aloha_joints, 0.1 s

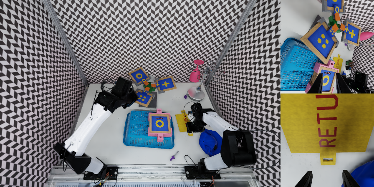R joints 3 86 52 -55 0 -1, 240 -294 46, -1 -1 -100, 6 -100 1, 51. L joints -33 86 100 -61 -1 -62, 330 94 322, 58 -37 -72, 29 -74 61, 24. Camera -107 58 905, 63 1 -78, -1 -100 -1
[-0.572, 1.493, 1.750, -1.060, -0.010, -1.086, 0.25, 0.044, 1.509, 0.904, -0.963, -0.003, -0.015, 0.54]

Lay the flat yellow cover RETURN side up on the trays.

[-0.572, 1.493, 1.750, -1.060, -0.010, -1.086, 0.25, 0.040, 1.531, 0.848, -0.880, -0.003, -0.017, 0.55]
